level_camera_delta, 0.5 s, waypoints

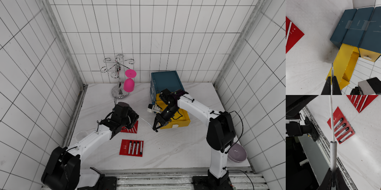R 73 737 377, -58 71 -40, 51 70 49, 9. L -30 735 453, 51 62 59, 39 -78 48, 2. Camera 906, 0 77 64, 100 -1 0

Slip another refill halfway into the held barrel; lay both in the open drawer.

R500500500500500500491 L514499491501506501498
